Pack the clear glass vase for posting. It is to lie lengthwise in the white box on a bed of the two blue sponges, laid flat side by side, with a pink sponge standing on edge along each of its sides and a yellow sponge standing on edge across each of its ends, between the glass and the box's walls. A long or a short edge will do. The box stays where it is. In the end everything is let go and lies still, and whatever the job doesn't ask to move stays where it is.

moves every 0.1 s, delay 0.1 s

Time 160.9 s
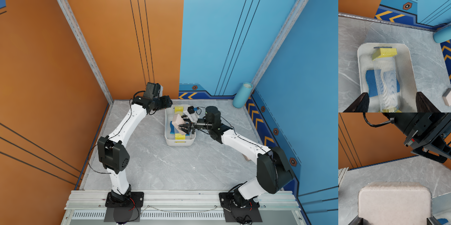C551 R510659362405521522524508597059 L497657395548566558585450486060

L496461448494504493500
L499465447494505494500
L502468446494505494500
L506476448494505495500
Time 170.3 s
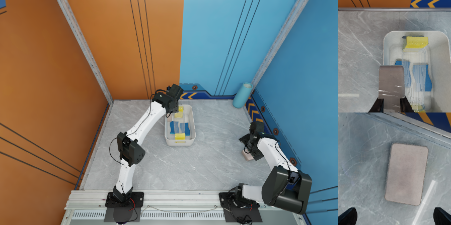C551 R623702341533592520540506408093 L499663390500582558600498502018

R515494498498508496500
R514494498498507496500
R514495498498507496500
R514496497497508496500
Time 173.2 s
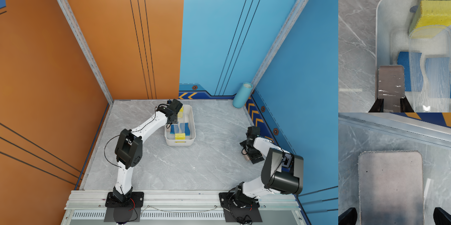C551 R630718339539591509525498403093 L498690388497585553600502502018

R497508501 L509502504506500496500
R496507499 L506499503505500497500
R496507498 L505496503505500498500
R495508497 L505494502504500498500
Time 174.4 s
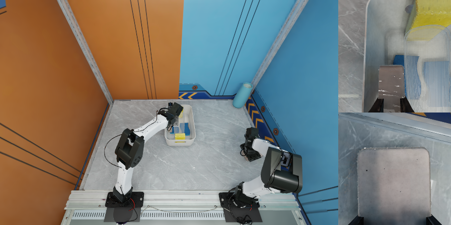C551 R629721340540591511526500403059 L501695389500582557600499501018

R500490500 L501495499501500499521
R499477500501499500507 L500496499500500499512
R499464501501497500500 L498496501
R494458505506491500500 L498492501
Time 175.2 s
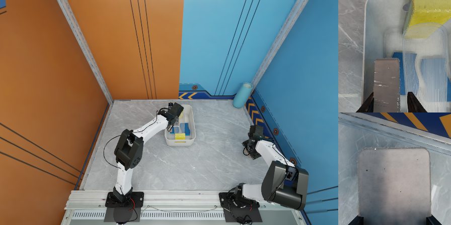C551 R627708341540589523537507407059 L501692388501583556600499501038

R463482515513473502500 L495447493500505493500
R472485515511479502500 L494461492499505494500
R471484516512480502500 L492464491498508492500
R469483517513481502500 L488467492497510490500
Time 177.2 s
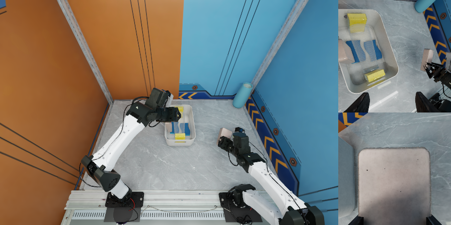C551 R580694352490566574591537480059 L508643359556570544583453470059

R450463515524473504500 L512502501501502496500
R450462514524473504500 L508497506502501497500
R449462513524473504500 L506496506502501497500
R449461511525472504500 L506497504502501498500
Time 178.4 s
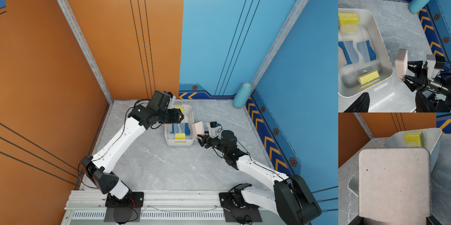C551 R541684358433534567575534557059 L512643358560567544580450468059

R467445502525480507500 L501503501
R471449500523483507500 L501503501
R473454499520484506500 L500503501
R476459498518485506500 L500501500
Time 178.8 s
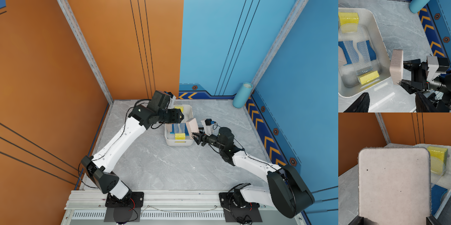C551 R533678359423523559563529572059 L512644358559568544580450468059

R479460499517487505500
R484464499515490505500
R485465498515490505500
R486466499514491505500
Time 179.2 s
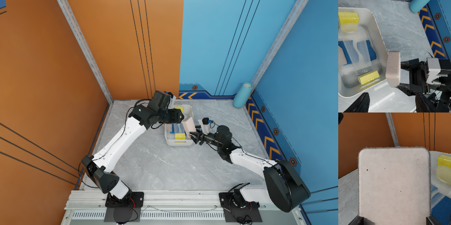C551 R529675359418519554557525578059 L512644358559568543581450468059

R485466499514491505500
R485466499514490504500
R487467499514491504500
R490469499512493504500
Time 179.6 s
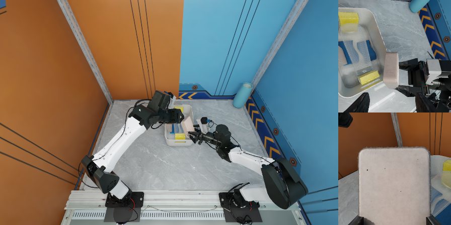C551 R526674359415517551553523581059 L512644358559568543581450468059

R492472498511494504500
R493473498510495504500
R494473498510495504500
R494473499510495504500
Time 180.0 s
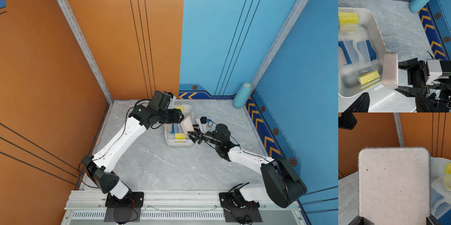C551 R525672359414515549551522583059 L512644358559568543581450468059

R495476499509496504500
R497483499506498503500
R499492499503499501500
R500498499
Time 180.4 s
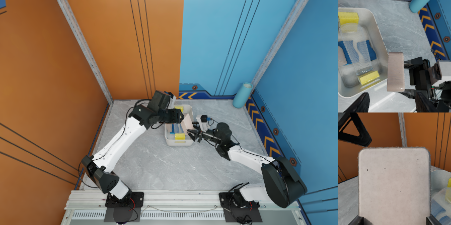C551 R524666359412509547548517586059 L512644358559568543581450468059

hold
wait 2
L504503501
L507505502501501500500
L514511506
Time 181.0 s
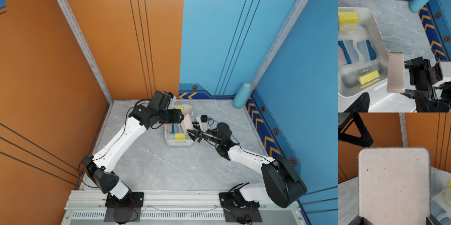C551 R523666359412508546547516587059 L512644358559568543580450467059

L519518511502501500500
L520521514
L518522516
L513515515
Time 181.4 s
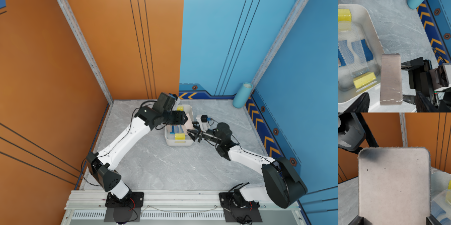C551 R523665359412508546547516587059 L517649359560569541580451465059

R501502500 L509509513502498498500
L505505509502498498500
L503504507
L502504506
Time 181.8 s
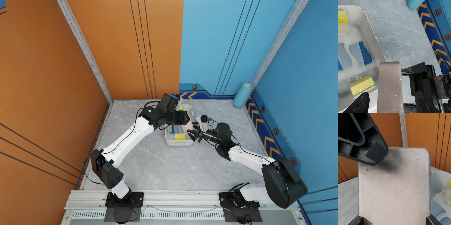C551 R523666359412508546547516587059 L520651361561568542579451464059

L501505505
L501506505
L501506504
L500505504
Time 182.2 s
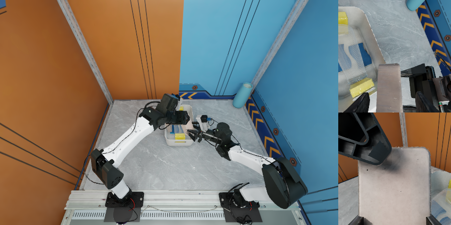C551 R523666359412509546547516587059 L520651362561567542579451464059

L500502503
L500501502500499500460
L500501501500499500460
L500501501500499501475
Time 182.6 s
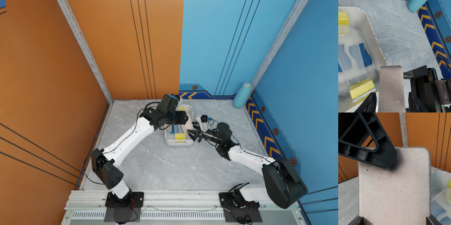C551 R523666359412509546547516587059 L520652362561567543580450465031

L500501500
R500500500500500500535
R500500500500500500535
R504497499500500500521
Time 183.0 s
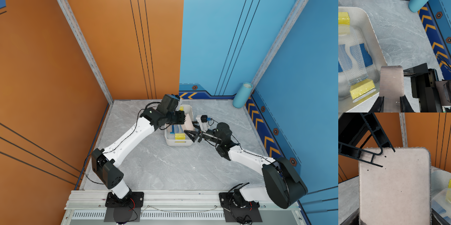C551 R523666359412509546547516587083 L520652363560567544580451466018

R508495497
R518488491499500499500
R528484487498501497500
R524491488497501496500
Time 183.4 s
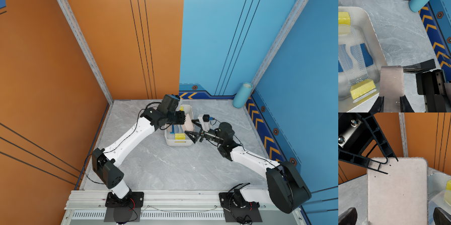C551 R527662358412507547548515586093 L520653363560567544580451466018

R524494486493501492500 L500499503500499500500
R524498485488502488500 L501500506501497501500
R527497486487503487500 L501501509502496502500
R529491482487504486500 L502500516504493503500
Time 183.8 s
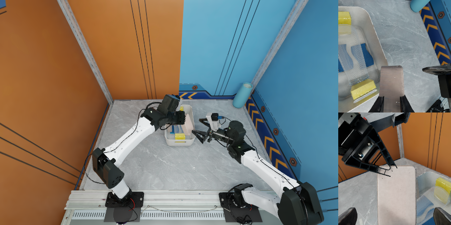C551 R535654354415512551552513584093 L520654363558568544581452467018

R529496480484504484500 L503498523506489504500
R528503480482505483500 L504495526507488504500
R530503478481505483500 L504495530508486504500
R532505477480506482500 L503496533509484505500
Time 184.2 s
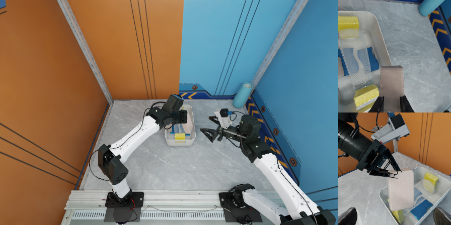C551 R544644349420525555559511580093 L522656368551570550586458472018

R531506480481506483500 L501495532509484504500
R525508481483505486500 L501498535510483505500
R520515485484503488500 L500499535510483505500
R515518489485503491500 L500498533510484504500
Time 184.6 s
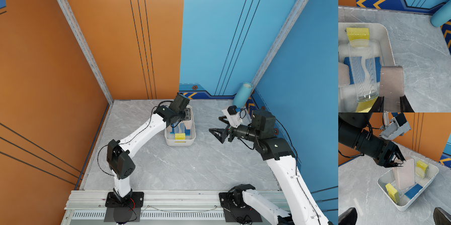C551 R553638343428540557565509576093 L524659377539570561592465481018

R510516494488502493500 L500500528509486504500
R505514497491501496500 L498499523508487504500
R503512499493500497500 L499497520507488503500
R503510501495500498500 L498496517506490502500
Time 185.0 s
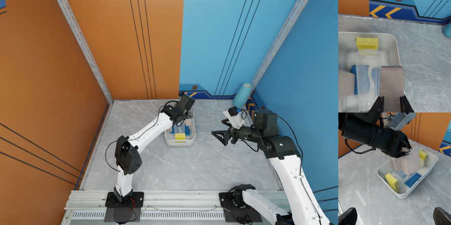C551 R555640341431548554567512574093 L525662384527568568596472490018

R502508502496500499500 L498497514506491501500
R502506503497501499500 L497497512505492501500
R501504502 L498497511505492501500
R501503501 L499499511504493502500
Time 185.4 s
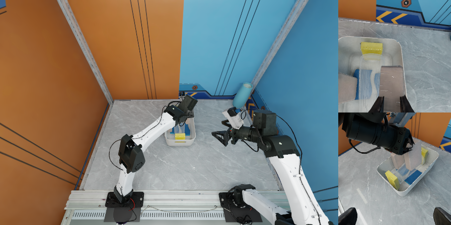C551 R556641341432551553567513573093 L525663387520566572597475495018

L499499510504493502500
L498497508504494501500
L497496505503495500500
L497494504503497500500
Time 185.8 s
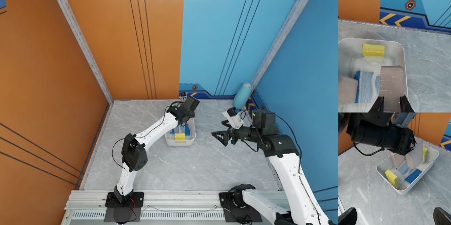C551 R556642341432551553567513573093 L525665389516565574597477499018

L498494504502497500500
L498495504502498500500
L498495504502498500500
L498497502
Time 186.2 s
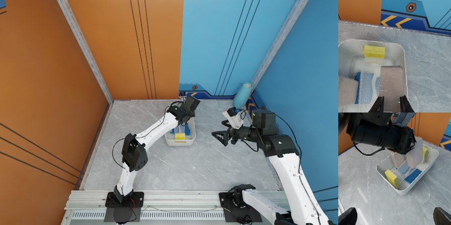C551 R556642341432551553567513573093 L525664389515564575597477500018

L499497502
L500498501
L500499501
hold
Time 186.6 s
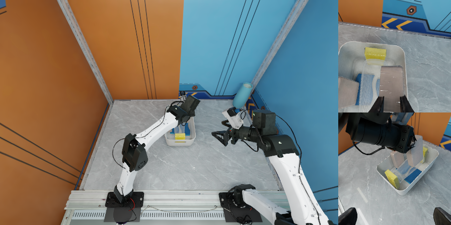C551 R556642341433551553567513573093 L525663390514563576597477501018

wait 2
L502504501499500500500
L504507501497500500500
L508515501497499503500
L511523500496499505500
L513533498496500508500
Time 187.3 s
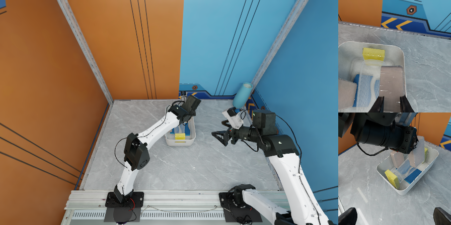C551 R556642341433551553567513573093 L527665391513564576597478502018

L513538497497500510500
L509539497498499511500
L507536498499499511500
L503533499500499509500
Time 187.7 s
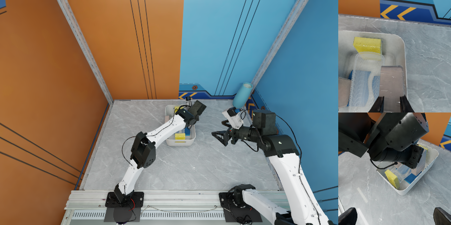C551 R556642341433551553567513573093 L531677390507568573599487502018

L501532500501499508500
L497531500501499507500
L495533500501500507500
L494531500500500506500
